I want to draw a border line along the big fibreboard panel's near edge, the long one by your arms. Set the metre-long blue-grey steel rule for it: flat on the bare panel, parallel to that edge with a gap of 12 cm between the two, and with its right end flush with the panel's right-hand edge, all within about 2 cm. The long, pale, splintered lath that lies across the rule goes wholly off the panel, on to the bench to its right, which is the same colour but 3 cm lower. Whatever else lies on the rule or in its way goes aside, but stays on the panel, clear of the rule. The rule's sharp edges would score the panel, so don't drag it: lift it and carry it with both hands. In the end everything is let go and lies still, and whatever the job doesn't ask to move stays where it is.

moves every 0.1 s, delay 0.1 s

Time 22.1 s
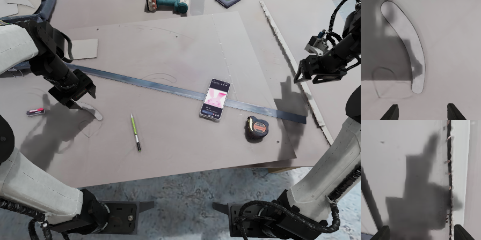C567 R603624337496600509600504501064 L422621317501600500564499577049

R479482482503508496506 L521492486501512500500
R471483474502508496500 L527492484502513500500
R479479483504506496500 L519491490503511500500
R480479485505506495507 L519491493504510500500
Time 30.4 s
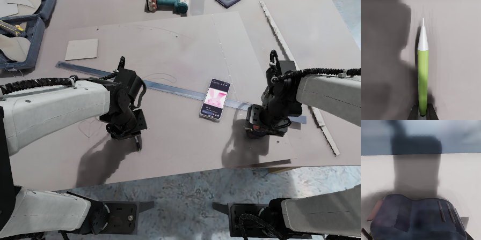C567 R560634298501600499596499474062 L458636295501600501594499533008

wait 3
R500493500 L500494500
R500487499 L500489500
R500468502 L500474500500497500492
R500451503 L500458500500494500492
R501453515 L500452512501491500492
R501464524500501500490 L499452522502489499492
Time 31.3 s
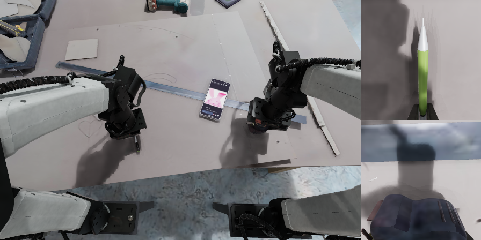C567 R560627302501600500596499474062 L459633295500600499594500535008

R501479523 L498462522501489500492
R502494524495501500490 L495475522498489500492
R502501526493501501490 L494487524496490501492
R502500528495501500490 L494493526496490501492
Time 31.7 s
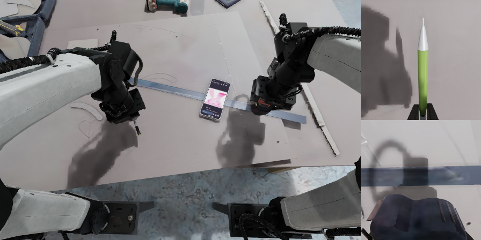C567 R561620314501600503596500474062 L459623304501600504590497543008

R503498532497502500490 L495493529497490500492
R503497532497502500490 L495491532499490500492
R503497530497502500490 L496491532499491500492
R503502530496502500490 L496500528499490500492
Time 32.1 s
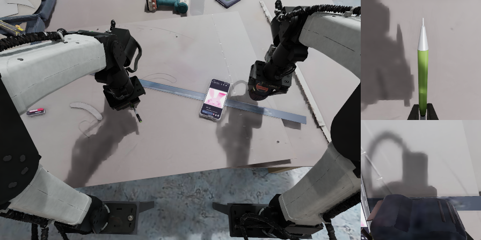C567 R561620328501600503596500474062 L458623315501600503586498551008

R503506529496502500490 L496508523498490500492
R503508526496502500490 L496512518498490500492
R503516513495502501490 L497513514499491500492
R502520500495502501490 L499510512502493500492
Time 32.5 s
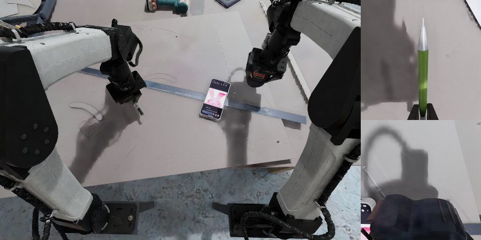C567 R562622341501600504596500474062 L457628320500600499582501558008

R502521494495502500490 L500507512503494499492
R501520495497502500490 L500507511503495499492
R502521496498502500490 L499508507502496499492
R502521496498503500490 L499509505501497500492
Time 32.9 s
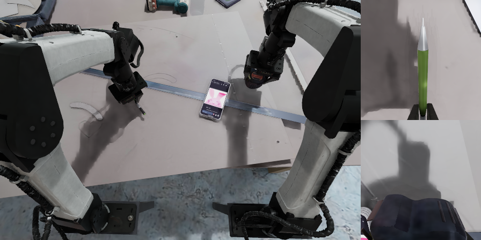C567 R562626341501600501596499474062 L458631323500600500579500561008

R502520498 L499509503
R502518499 L498510502
R502517499 L498510501
R502518498 L498509501
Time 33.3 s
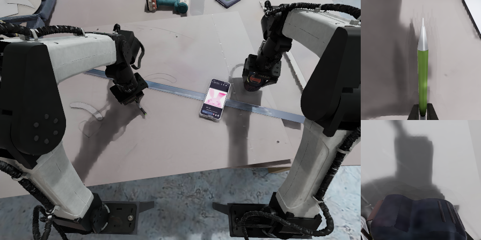C567 R562630341501600500596499473062 L458633323500600501579499561008

R502516497 L498507502
R502513497 L499505502
R502510497 L499503501
R502509497 L498502501
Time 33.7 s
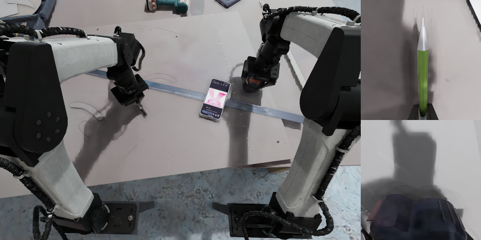C567 R562632341501600500596499473062 L458635324500600501579499562008

R502509497 L498502500
R502509496 L498502500
R502507497 L498502500
R501505498 L498501500
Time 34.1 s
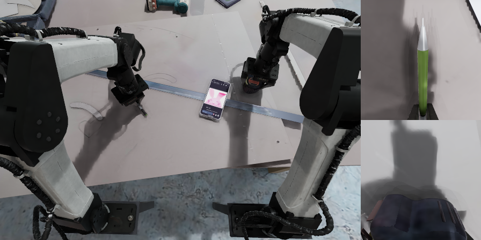C567 R562633341501600500596499472062 L458635324500600501578499562008

R501502500
hold
hold
hold
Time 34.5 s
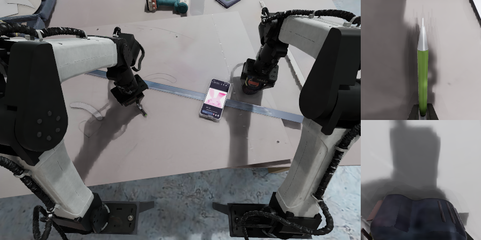C567 R562634341501600500596499471062 L457636324500600501578499563008

R500500499500499500534 L500500500500500500534
R500500499500499500534 L500500500500500500534
R500500499500499500528 L500500500500500500524
hold
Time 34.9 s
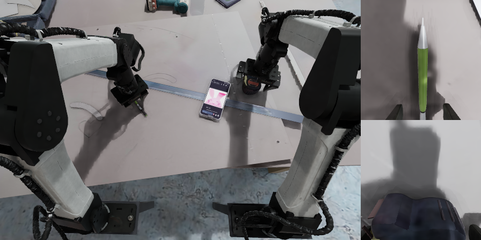C567 R562634341501600500596499471093 L457636324500600501578499563041

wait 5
R500490500 L500491500
R500482500 L500481500
R497466499501500500500 L498464502500493500500
R494450498503500499500 L496446505500487500500
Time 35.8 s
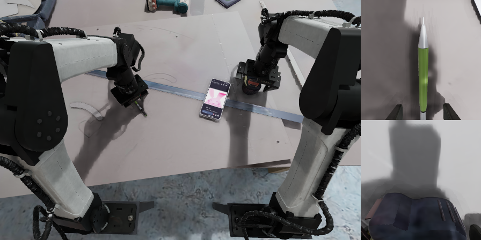C567 R562634340501600499596499471094 L457635323500600500577500563041

R482448493505501499500 L491444516502482499500
R471449487506501499500 L485451519502480499500
R469459486505501499500 L485464512500483500500
R465475481503502499500 L483479514497483500510
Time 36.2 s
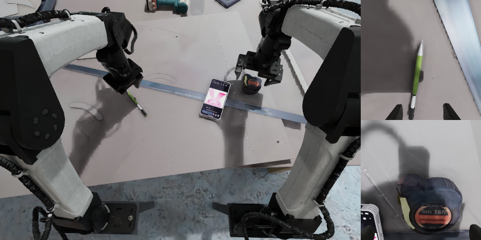C567 R557624340501600505596500473094 L454623331501600504566497575041

R465488479502504499500 L482491519496483500510
R470493481502505498500 L483498519496485500505
R467490489506505499500 L481499521496484500507
R468486495509505499500 L481497521497485500507
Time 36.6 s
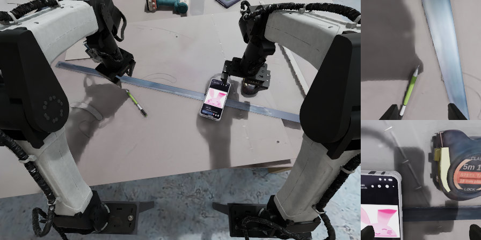C567 R546623332503600501596497474094 L449622339500600504552497585052

R470485496510505499500 L483495523498485500500
R479484500509505500500 L488495512497490500500
R483485501508505500500 L491495507497491500506
R486486501507505500500 L492495506497492500506
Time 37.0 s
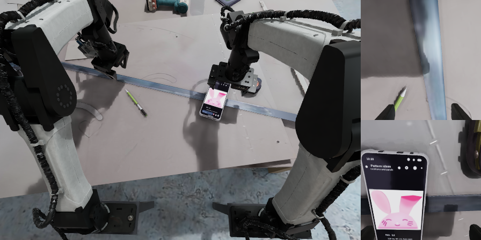C567 R537624329504600505596497473094 L443623348500600504540496592058

R485487499507504500500 L492495508497493500500
R484486499506503500500 L492496507497493500500
R487485500506503500500 L493496503497494500500
R490485502506503500500 L495496501497495500500
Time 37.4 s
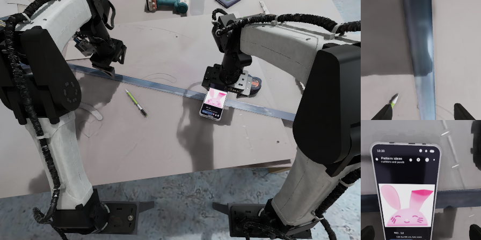C567 R532624328505600506596497471094 L441623352500600504533496594062

R491485501507503500500 L496495501497496500500
R491485501506503500500 L495495503497496500500
R490485500506502501500 L495495502497496500500
R492485502506502501500 L496496499497497500500
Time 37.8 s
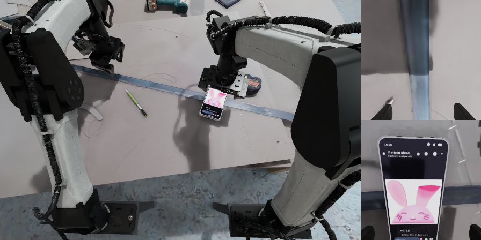C567 R530624327506600507595497470094 L439623355500600504529496596062

R495485503506502501500 L498495495497498500500
R497485503506502501500 L500495494
R498485503505502500500 L501495495
R498485503505502500500 L501495496
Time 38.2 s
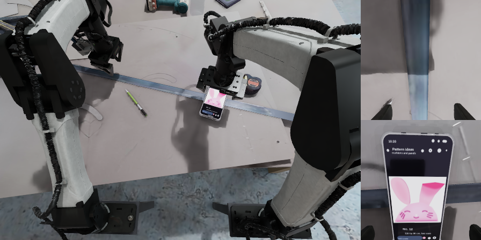C567 R529624326506600508595497470094 L438624355500600503526497596062

R497485504505502501500 L501495496
R497486504505501501500 L501495497
R498491503503501501500 L501497497
R499496502 L500500498
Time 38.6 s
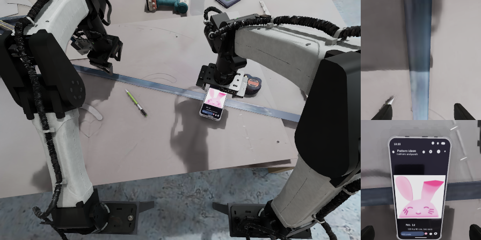C567 R528621327505599511595499469094 L438622355500600502526498597062

L500501499
hold
hold
hold
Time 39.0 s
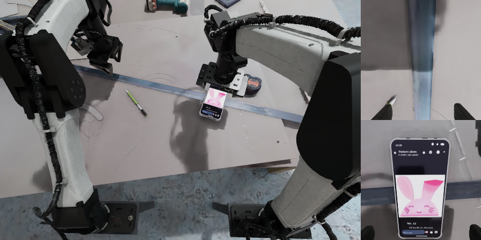C567 R528620327505599512595499468094 L438622354500600501526499597062

R499500502
R500501502
hold
R500502500
hold
R500502500
hold
R500502500
R500502500
R500502500
R500502500
R500502500
R500502500
R500513499
R500523499
R501522498
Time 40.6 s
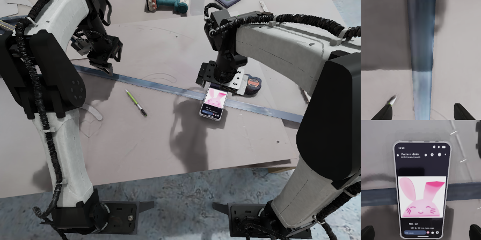C567 R528620328505599513595500468094 L438622354500600501526499597062

R502527496
R501527496
R502527496
R502525495
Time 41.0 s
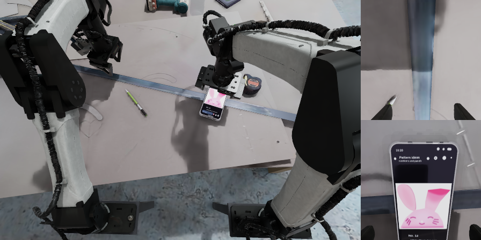C567 R528626328505599513595500468094 L438622354500600501526499597062

R502519496
R502517496
R502517495
R502519494
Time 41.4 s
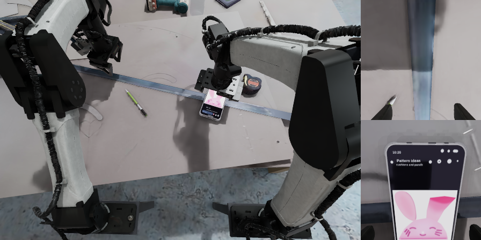C567 R528629329505599514595500468094 L438622354500600501526499597062

R503520493
R502519493
R503516493
R503513493
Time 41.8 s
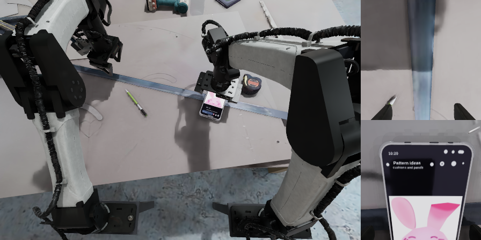C567 R528632329505599514595500468094 L438622354500600501526499597062

R502511493
R503511492
R503511492
R502509493
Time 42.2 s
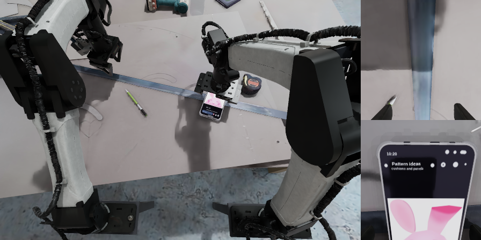C567 R528634328505599514595500468094 L438622354500600501526499597062

R501505496
R501502498
hold
hold
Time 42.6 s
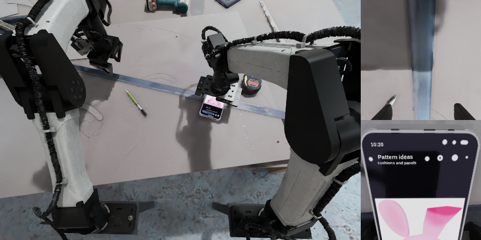C567 R528635327505599512595499468094 L438622354500600501526499597062

hold
hold
R500499500500500500460
R500499500500500500460
R500499500500500500460
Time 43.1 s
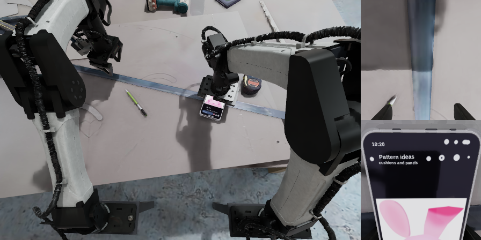C567 R528636327505599512595499468076 L438622354500600501526499597062

R500499500500500499460
R500499500500500500460
R500499500500500500460
hold
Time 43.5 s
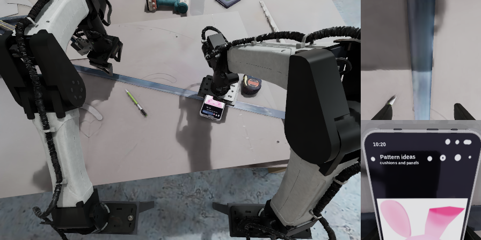C567 R528636327505599512595499468075 L438622354500600501526499597062

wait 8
R500492501
R500485501
R500472501501492500490
R500458501501484499490
R498453509502477500490
R496449516503473501490
R494456524503471502490
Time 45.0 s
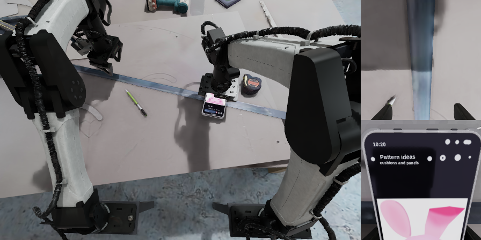C567 R528631328505599511598497481075 L438622354500600501526499597062

R494466528502470502490
R494480531500470501490
R495494532497470500490
R494502531495469499490
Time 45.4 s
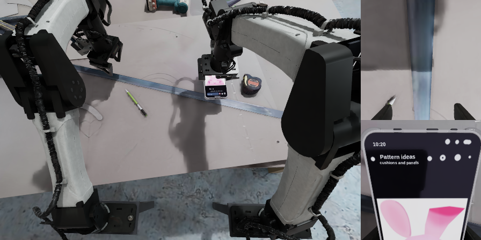C567 R526620340501598519600497508075 L438622354500600501526499597062

R493500531495469500490
R493497530496469501490
R494496527497469502490
R496505520496469501490
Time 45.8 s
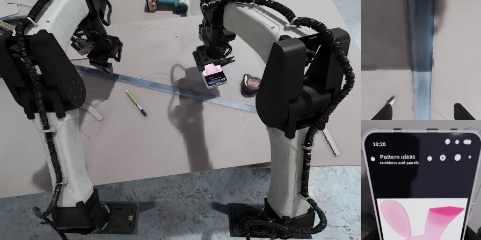C567 R524622354498598517593495536075 L438622354500600501526499597062

R497513513495469501490
R498521504495473501490
R499523497495477502490
R499519495496481503490
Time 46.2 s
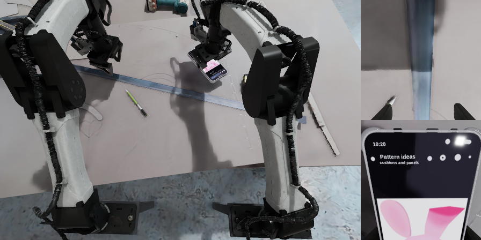C567 R524627360496599515580494559075 L438622354500600501526499597062

R498516497498485503490
R498513499498490504490
R498513501499493504490
R497511503500496505490
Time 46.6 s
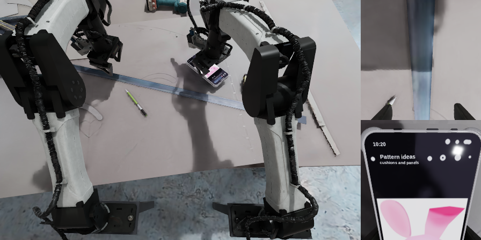C567 R524630358496599510572496569075 L438622354500600501526499597062

R498512503500498505490
R498513503500498505490
R498512504501499505490
R498511505501499505490
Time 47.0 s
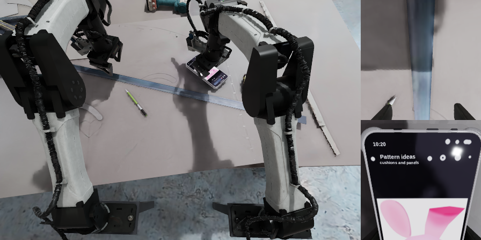C567 R524634358495599510570496571075 L438622354500600501526499597062

R498507504501499505490
R497503505501499505490
R497502504501499505490
R498502503500499504490
